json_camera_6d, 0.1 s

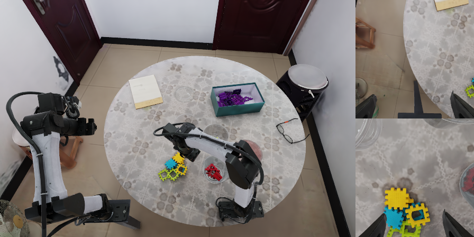R 50 169 941, 15 40 90, 79 50 -36, 70. L -387 40 777, 2 10 99, 100 -6 -1, 92. Camera 980, -2 -56 -83
{"right": {"position": [0.050, 0.169, 0.941], "rotation": [0.595, -0.768, 0.238, 0.789, 0.500, -0.357], "gripper": 0.070}, "left": {"position": [-0.387, 0.040, 0.777], "rotation": [-0.058, -0.993, 0.101, 0.998, -0.060, -0.013], "gripper": 0.092}}

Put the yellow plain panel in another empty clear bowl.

{"right": {"position": [0.031, 0.163, 0.953], "rotation": [0.628, -0.754, 0.194, 0.761, 0.542, -0.356], "gripper": 0.070}, "left": {"position": [-0.387, 0.040, 0.777], "rotation": [-0.058, -0.993, 0.100, 0.998, -0.060, -0.013], "gripper": 0.092}}
